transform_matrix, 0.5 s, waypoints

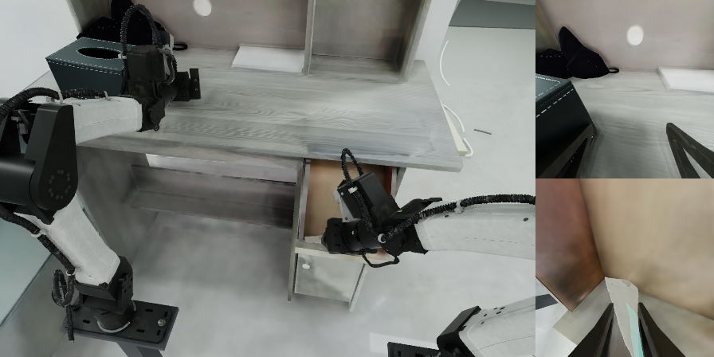R 217 -89 179, 42 40 -82, 30 -91 -29, 30. L 482 321 393, 97 12 -21, 12 -99 0, 94. Camera -242 -23 793, 71 12 -70, 16 -99 0
right matrix: 0.857 0.304 0.417 0.217 0.129 -0.909 0.397 -0.089 0.500 -0.287 -0.817 0.179; gripper: 0.030
left matrix: 0.206 0.123 0.971 0.482 0.026 -0.992 0.120 0.321 0.978 0.000 -0.208 0.393; gripper: 0.094

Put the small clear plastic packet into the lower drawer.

right matrix: 0.858 0.304 0.415 0.217 0.134 -0.911 0.390 -0.089 0.496 -0.279 -0.822 0.179; gripper: 0.023
left matrix: 0.228 0.108 0.968 0.481 0.027 -0.994 0.104 0.316 0.973 0.002 -0.230 0.387
